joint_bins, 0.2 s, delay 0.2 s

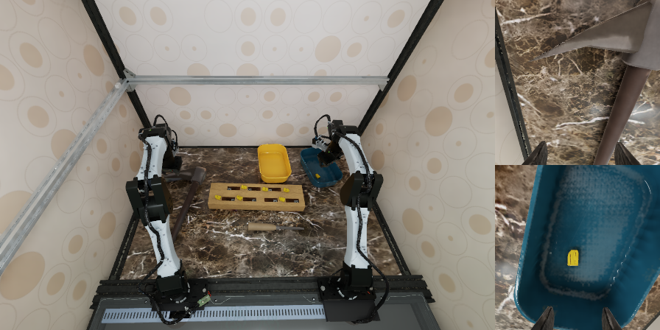R joints -2 143 146 -82 1 -33, 517 -329 121, 18 -1 -98, 50 -86 10, 41. L joints 9 125 124 -82 -5 13, 436 393 157, 9 10 -99, -4 -99 -11, 55. Camera -127 72 886, 64 -2 -77, -2 -100 1

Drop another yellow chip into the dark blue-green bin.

156 113 97 130 128 120 116 128 128 128 128 128 128 154
